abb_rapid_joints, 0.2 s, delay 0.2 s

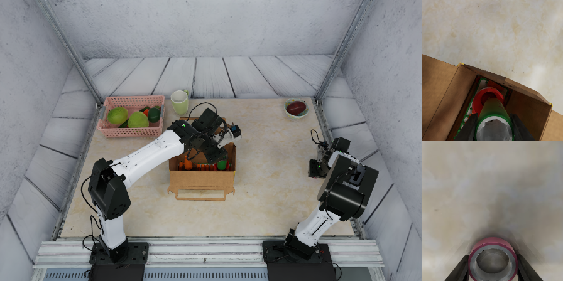R joints -30 102 54 -25 -6 -20, 312 -467 14, 30 -6 -95, -17 -98 0, 47. L joints -46 109 100 -51 12 16, 302 -68 192, 17 -50 -85, -92 -39 4, 34. Camera -140 -36 950, 55 1 -83, 0 -100 -2
T_ROB_R: MoveAbsJ [-30.2,102.0,53.6,-25.1,-6.2,-19.7], vmax, fine, tool0;
T_ROB_R: g_MoveTo 47.2;
T_ROB_L: MoveAbsJ [-46.4,109.2,99.9,-50.9,12.5,16.4], vmax, fine, tool0;
T_ROB_L: g_MoveTo 34.5;

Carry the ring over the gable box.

T_ROB_R: MoveAbsJ [-30.0,101.8,53.6,-25.9,-6.3,-19.5], vmax, fine, tool0;
T_ROB_R: g_MoveTo 3.2;
T_ROB_L: MoveAbsJ [-46.3,107.5,95.0,-45.5,11.9,16.4], vmax, fine, tool0;
T_ROB_L: g_MoveTo 0.0;
